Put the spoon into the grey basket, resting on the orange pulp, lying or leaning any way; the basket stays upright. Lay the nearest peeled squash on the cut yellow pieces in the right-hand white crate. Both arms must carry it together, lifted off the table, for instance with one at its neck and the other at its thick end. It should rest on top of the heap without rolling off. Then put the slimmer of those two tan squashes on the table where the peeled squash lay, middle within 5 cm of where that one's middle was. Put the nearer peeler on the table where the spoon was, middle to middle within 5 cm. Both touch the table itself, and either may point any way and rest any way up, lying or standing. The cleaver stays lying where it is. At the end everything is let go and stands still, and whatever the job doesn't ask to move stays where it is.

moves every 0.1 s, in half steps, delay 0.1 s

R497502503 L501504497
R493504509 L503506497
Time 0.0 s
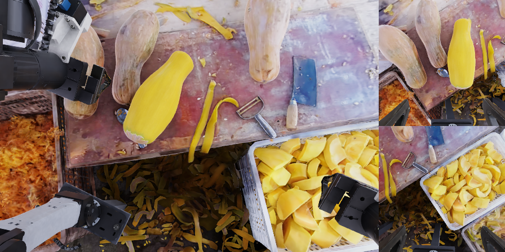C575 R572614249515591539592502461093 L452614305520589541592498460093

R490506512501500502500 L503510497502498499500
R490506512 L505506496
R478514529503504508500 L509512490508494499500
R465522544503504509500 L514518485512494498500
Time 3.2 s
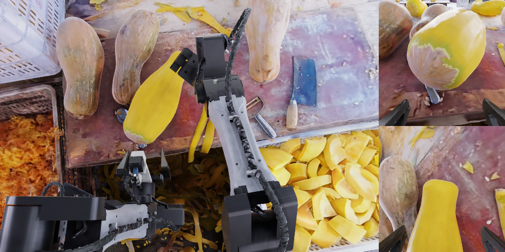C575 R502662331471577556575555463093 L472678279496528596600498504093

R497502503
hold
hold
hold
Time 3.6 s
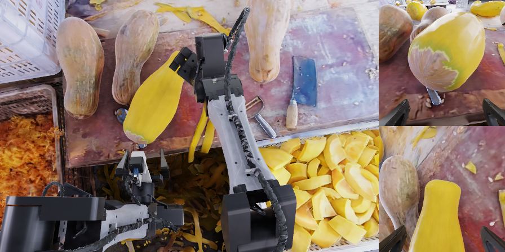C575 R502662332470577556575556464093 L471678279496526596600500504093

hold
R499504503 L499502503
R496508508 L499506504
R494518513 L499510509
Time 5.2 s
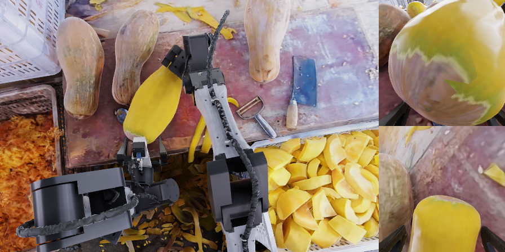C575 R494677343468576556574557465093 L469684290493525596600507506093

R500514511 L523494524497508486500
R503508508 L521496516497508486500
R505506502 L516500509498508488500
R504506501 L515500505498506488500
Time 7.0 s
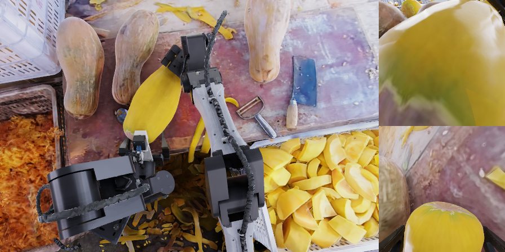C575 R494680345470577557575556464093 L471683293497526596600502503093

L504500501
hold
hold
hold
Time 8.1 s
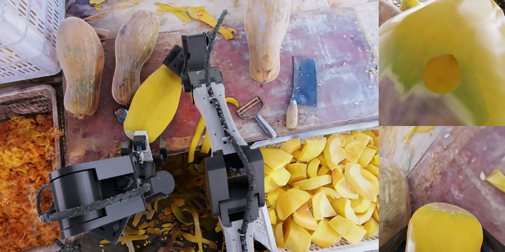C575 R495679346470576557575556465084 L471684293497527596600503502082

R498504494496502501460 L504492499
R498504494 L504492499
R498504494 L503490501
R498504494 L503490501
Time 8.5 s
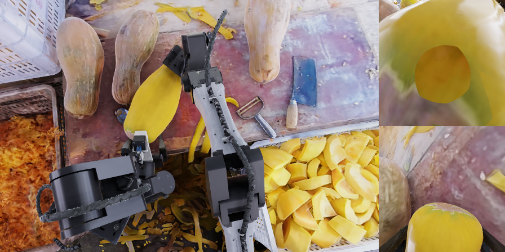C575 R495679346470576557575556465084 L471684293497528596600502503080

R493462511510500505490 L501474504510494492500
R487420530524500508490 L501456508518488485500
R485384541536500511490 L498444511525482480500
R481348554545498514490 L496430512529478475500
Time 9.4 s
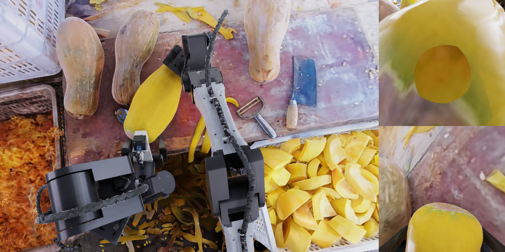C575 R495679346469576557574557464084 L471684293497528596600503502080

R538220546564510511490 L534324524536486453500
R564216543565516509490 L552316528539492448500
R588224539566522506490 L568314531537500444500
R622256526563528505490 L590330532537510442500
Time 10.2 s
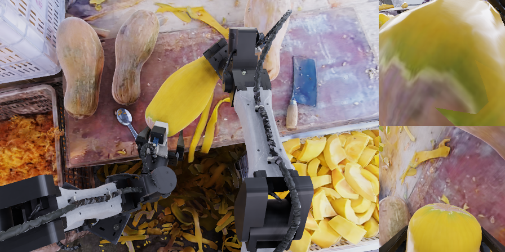C575 R526665339485576563560557445083 L490668294523527593597502475080

R647314488565526492490 L623352492530510430500
R644310487566524489490 L623348488529508428500
R643310485565522485490 L624344485527508427500
R643316483566520483490 L624342483524506425500
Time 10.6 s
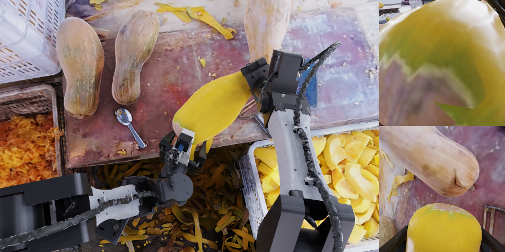C575 R551667326497578563550556433083 L507669288539528588591501459080

R644322482563520482490 L625340481522506424500
R647330477562518478490 L628338478520506425500
R649334477560518477490 L629334475519508423500
R651338471558516473490 L629328475517508422500
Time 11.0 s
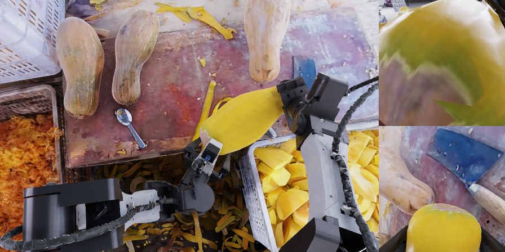C575 R573667313507578563539556427082 L524669281552527581584500446080

R653340471557516469490 L631320474516508420500
R654340468554516466490 L633312474515510416500
R656342468553514464490 L635304473512510415500
R659344462550514461490 L635296473511512413500
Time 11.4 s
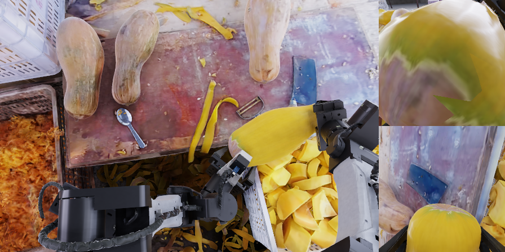C575 R595668298516577561528556422082 L542670274563526574576500435080

R659346458547514460490 L636286471511512413500
R655354459545512459490 L633282469509512412500
R652364463542510457490 L632278470508512410500
R635390479539504461490 L618290479505506413500
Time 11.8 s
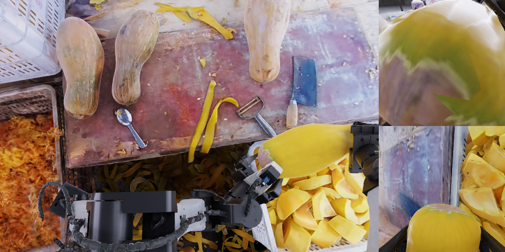C575 R616667283526576559516557419082 L560671267573525564566500425079

R619416500536498464490 L603302486505500418500
R592444525532488470490 L582316498501494421500
R574458540530484472490 L570324505500490423500
R564458547530482472490 L562324508500488423500
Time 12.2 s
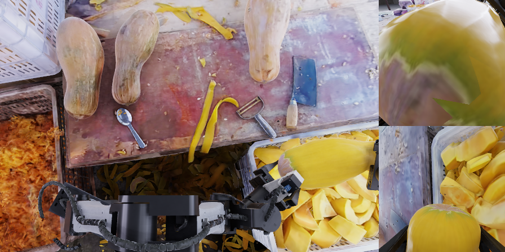C575 R629674273530576557509557419082 L572677262577527558560501420079

R562452550532482470490 L562320508500486422500
R557438552531482468490 L559316511501486419500
R554430555532482465490 L555312512502486416500
R542424551529482468490 L549322512503486425500
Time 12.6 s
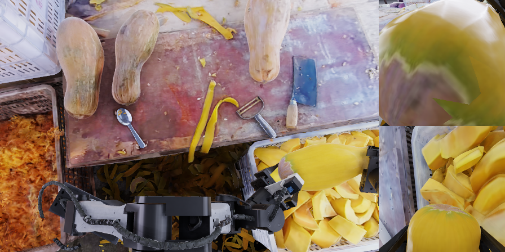C575 R632686272527578556506557418082 L574686261576531557560503420079

R536424547526484472490 L545334512504488433500
R525438536520486478490 L539368507504490446500
R516456526515486484490 L534404505503494461500
R509472518511488490490 L525442504504496475500
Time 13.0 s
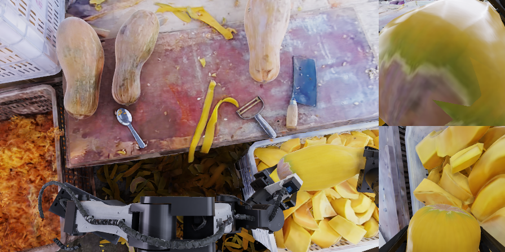C575 R632689272526579556506557418082 L575689261575532558560502420079

R498492507505490496490 L513478502503498490500
R492506501502490499490 L506502500504500499500
R486518497497492503490 L497526497503500508500
R486516497497492503490 L497526497503500508500
R486516497498492505490 L497524499503500508500
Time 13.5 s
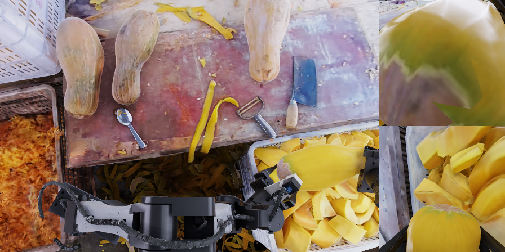C575 R632689272526579556507556418082 L575689261575533558560503420079

R485516495499492504490 L496520499502500506500
R485516495499492504490 L496518499502500506500
R485518495499492504490 L496518499502500506500
R485518495499492504490 L496518499502500506500
R487516494499494504490 L496516499
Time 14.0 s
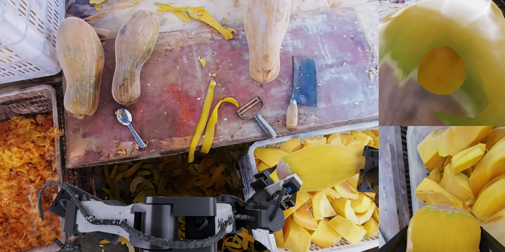C575 R632689273526579556508556418082 L575690261575533558560503420079

R487518494498494505490 L494514500
R487518494498494505490 L495514498
R487518494498494505490 L496514499
R487518494498494505490 L496514499
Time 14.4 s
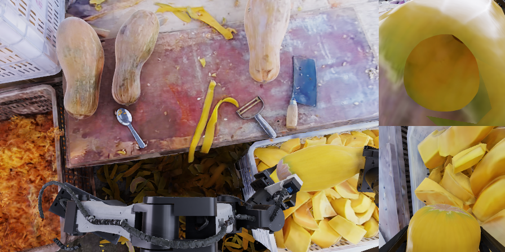C575 R632689273526578556508556418082 L575690261574533558560504420079

R487518494498494505490 L495512498
R487518494498494505490 L493512498
R487518494498494505490 L495512498
R487518494498494505490 L495512498
R487518494498494505490 L495512498
R487518494498494505490 L495512498
R487518494498494505490 L495512498
R487518494498494505490 L495512498
R487518494498494505490 L496512499
R487518494498494505514 L496512499499500504515
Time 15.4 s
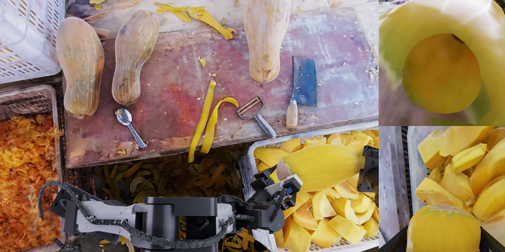C575 R632689273526578556508556418082 L575690261574532558561504421079

R487518494498494505512 L495512498499500504515
R487518494498496507511 L494510500499500504508
R494512494 L496504506
R497510491 L497504503
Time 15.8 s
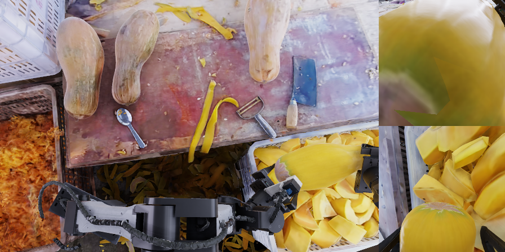C575 R631690273524579556507556418092 L575691260574533559561505421093

R495510493 L497504503
R495506491 L494504500
R494504489 L490506497
R489486476 L476510487
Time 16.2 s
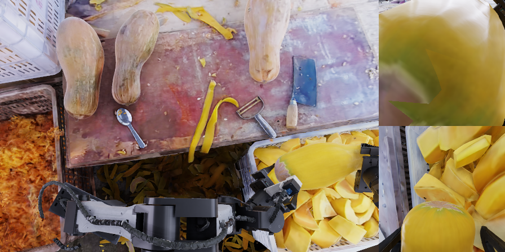C575 R630690273523579557508557418092 L575691260574533559561505421093

R485470463 L464514477
R475444447496496499500 L450512462
R468420435495494498500 L444506450
R458402443491478493500 L431488444496500501500
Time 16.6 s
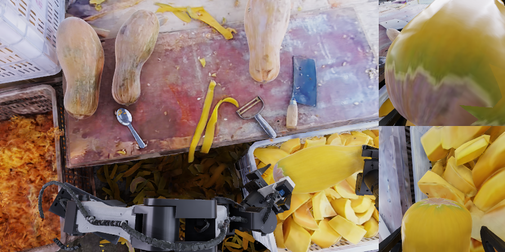C575 R628686271522578559510558419092 L569695259573534559561506421093

R451394458487464488500 L432446452495496493500
R448396487487450481500 L414420497496482499500
R450392514491438476500 L406396540494468500500
R453398534494432470500 L401374580489454498500
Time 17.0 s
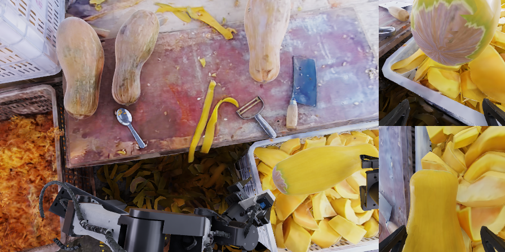C575 R620676263512583554522551417092 L554696251570544556559507420093

R444406545497428467500 L402360599487446492500
R435420549497428467500 L390368607482438492500
R434428547497428469500 L374388600479436495500
R437430548497430467500 L365412584476434498500
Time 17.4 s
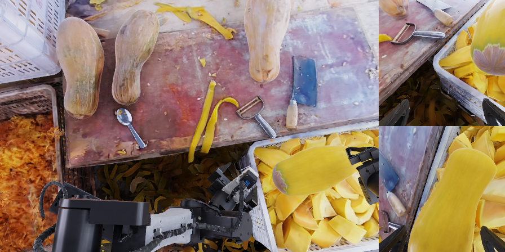C575 R611670268500586551554543428092 L538681263555553565576502434093

R439432549499430467500 L360428573475432501500
R435440551499430468500 L360440561475430501500
R433448550499430468500 L368440552473430497500
R429456551497430469500 L377438542473432490500
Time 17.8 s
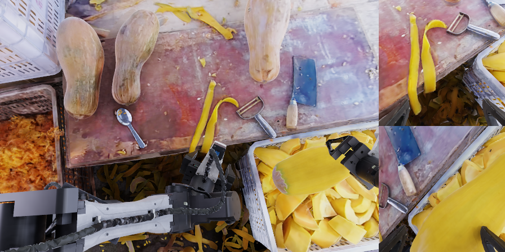C575 R599666275491588546580534450092 L516675273529567569592499462093

R432462548496432470500 L384440537474432488500
R438468547496434470500 L386446532474434488500
R440476547494434470500 L389450529474436488500
R440486545492434471500 L390452526474436486500
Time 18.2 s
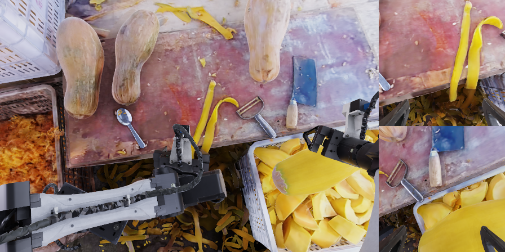C575 R586663283484591539595524482092 L496672278504578562600498496093

R439488543492434471500 L394454525474438486500
R443490542492434471500 L401462527476440485500
R445492541492436473500 L408472527476442487500
R446500540492436473500 L425480527481450488500
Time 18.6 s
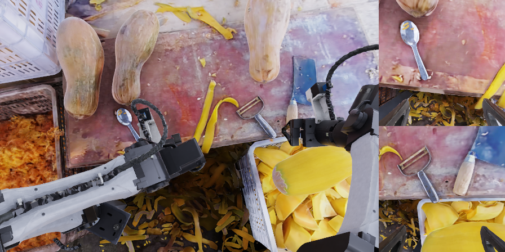C575 R574664290482594527598515515092 L477670282485588545595500531093

R448508538492436473500 L440486528485458488500
R454510531493442475500 L467484527493472487500
R463510528496448476500 L483482525500482489500
R480502522500462481500 L500478523507492489500
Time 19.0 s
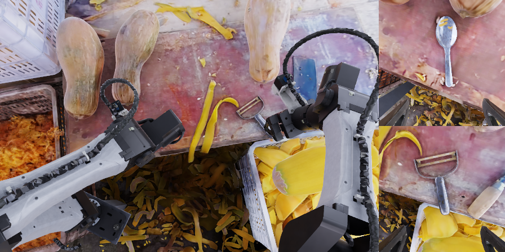C575 R563668296483597516589508546092 L465673283477593528585506552093

R492496520503472484500 L507476525510498492500
R502488516504484488500 L509474526512500492500
R508484516505492490500 L509474526514500493500
R509480514506496492500 L510472528514500493500
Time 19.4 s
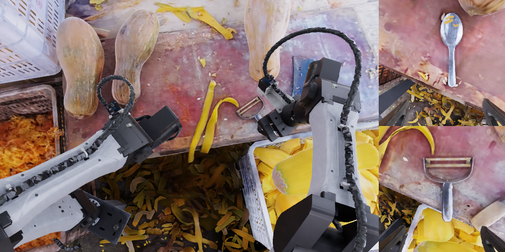C575 R560671297485598511581506558092 L464673283477594525584506554093

R507480514506498494500 L510472528516502492500
R507482513506498494500 L509474526515502495500
R507480513506500494500 L506478521513502495500
R505484513507500495500 L504484518512502498500
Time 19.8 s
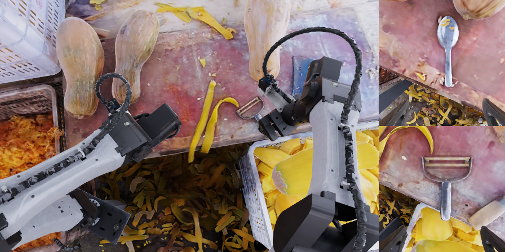C575 R561670298487598511581504559092 L465671284479594527584503555093

R503488509 L502492512508500499500
R502490506 L500496506
R502492506
R502492506
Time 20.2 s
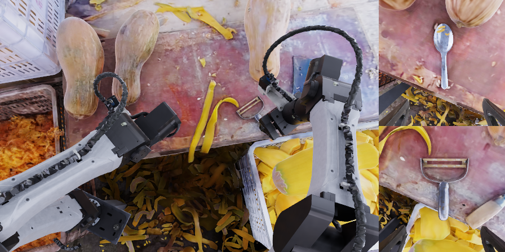C575 R561669298488599512581503559092 L465670286480593531584500554093

R501492504
R501492504
R501492502
R501492502
R500492500
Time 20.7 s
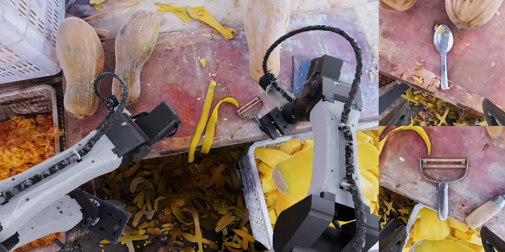C575 R561669299488599512581502559092 L465670286480593531584500554093

R500494500
R500494500
R500494500
R500494500
R500496500
hold
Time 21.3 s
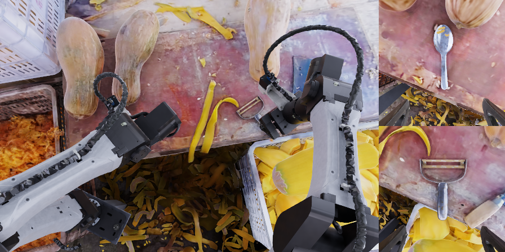C575 R561669299488598513581502559092 L465670286480593531584500554093

hold
hold
R498510501498500501460 L499510503500500500460
R499518503498500501460 L498518505500500500460
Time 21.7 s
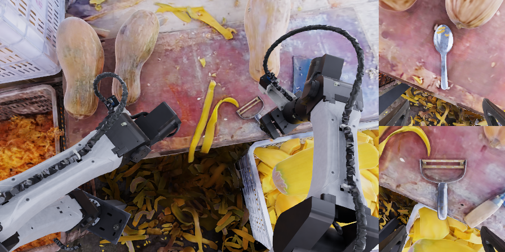C575 R561668299488598513581502559083 L465670286480593531584500554083

R498536507498500501469 L493534511500500500465
R497554510498500501490 L486552514498500501485
R494576508496500501495 L479568514495500504492
R491592505494500502500 L482576515495502504500
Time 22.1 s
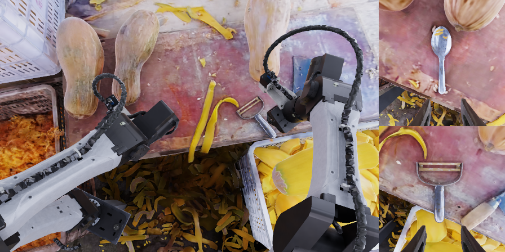C575 R562669301489598516581499559044 L465673288481593532583498556039

R489600506492502503500 L487576517
R490606508492502503500 L490572519
R489602506491502503500 L492566518
R491596503490502501500 L493562517
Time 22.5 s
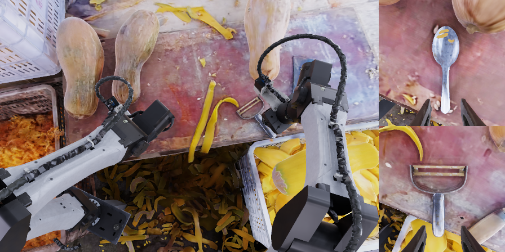C575 R561678302489598517580499560044 L462682291479593531582500557039

R492582501492502501500 L493550511
R492572496492502501500 L496542508
R495562491490502501500 L496530501
R496554489490502501500 L496524495496504499500
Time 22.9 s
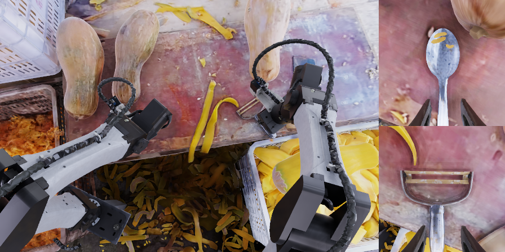C575 R560684304489598518580498560044 L461688294480592532583499556039

R497552486488502502500 L492522490494504502500
R497550484488502502500 L492520488492502503500
R496550482488502502500 L491520486492502503500
R496550482488502502500 L491520486492502503500
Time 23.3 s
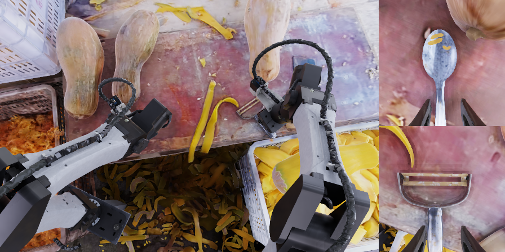C575 R560684305490598518580497559044 L462688295480592533583498556039

R496544482488502502500 L492518488492502503500
R496528489492500503500 L497512492
R499508496 L498508494
R499504498 L498508494
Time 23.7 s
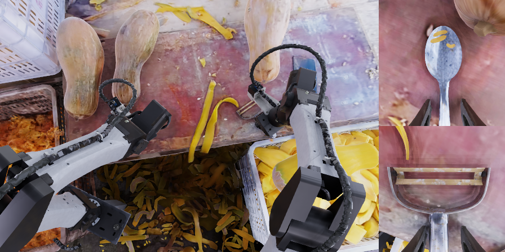C575 R559690303489598514581501559044 L461690294480593532584500555039

R499504498 L498508494
R499504498 L498508494
R499504498 L498506494
R499504498 L498508494
R499504498 L498508494
R499504498 L498508494
R499504498 L498508494
R499504498 L498506494
R499504498 L498508494
R499504498498500501460 L498508494496500499461
R497504499498500501460 L498506494496500499461
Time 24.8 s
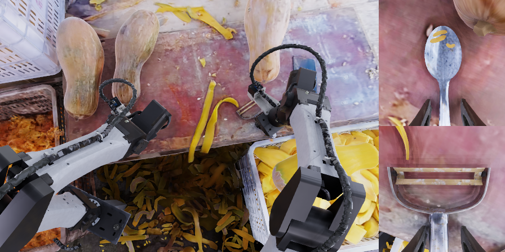C575 R560690303489598514581501559034 L460690294479592532584500555028

R497502497498500501476 L503506497497500497484
R499502496498500501477 L504506494497500499489
R499502496498500501477 L502506495497500499489
R499502496498500501477 L502506495497500499489
R499502496 L502506495
R499502496 L502506495
R497502497 L502506495
R497502497 L502506495
R499490496 L495494485
R499480496 L487482477
R499448496 L485442476
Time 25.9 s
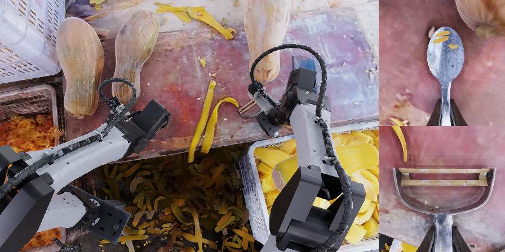C575 R560690303489598515581500559023 L460690294479592532584500555012

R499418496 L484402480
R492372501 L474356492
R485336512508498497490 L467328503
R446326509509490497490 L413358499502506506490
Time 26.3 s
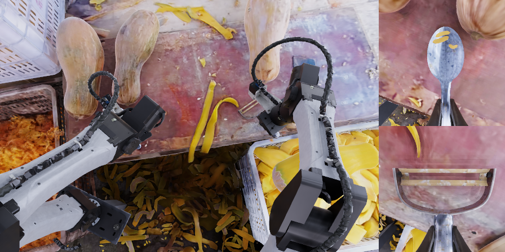C575 R559683302487599509581505559023 L459677292483593531583497555012

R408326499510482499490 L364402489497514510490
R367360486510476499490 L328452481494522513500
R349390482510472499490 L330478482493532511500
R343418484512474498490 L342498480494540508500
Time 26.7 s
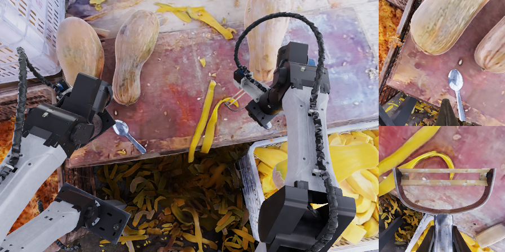C575 R543667303486599507573505568023 L437662293481593532581496559000

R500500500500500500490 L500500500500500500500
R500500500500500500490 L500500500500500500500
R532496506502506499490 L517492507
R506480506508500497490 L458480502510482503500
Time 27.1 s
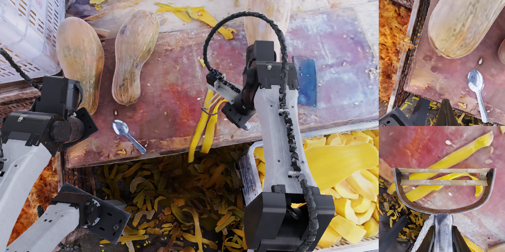C575 R533668301485599503568509572023 L429666290484595525584500554000

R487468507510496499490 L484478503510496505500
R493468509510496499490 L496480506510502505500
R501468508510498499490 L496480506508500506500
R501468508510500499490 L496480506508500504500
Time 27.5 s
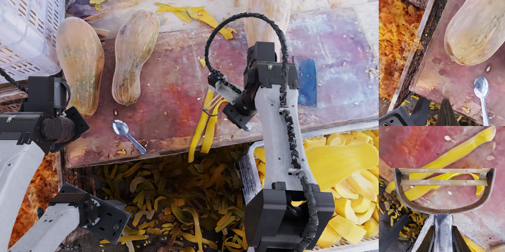C575 R532668301485599501568509573023 L425665290483595525581499559000

R501468510512500498490 L496482506508500504500
R503470509510500499490 L498486505506500504500
R503470509510500499490 L497488503
R503474509510500499490 L497492503
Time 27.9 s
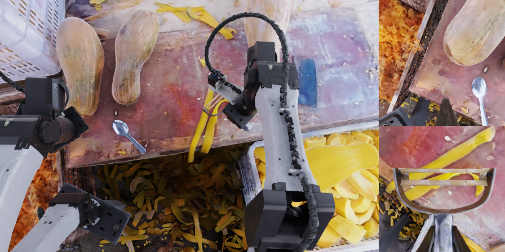C575 R532668301485599502568509573023 L425664290482595527581498559000

R501480508508500497490 L497494503
R503488508 L497494503
R502498506 L499496503
R501502504
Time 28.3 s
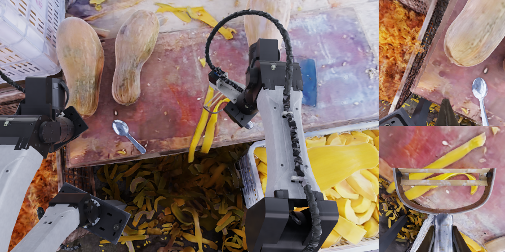C575 R532664301486599505568506573023 L425663290481594528581499559000

R501504502
hold
hold
hold
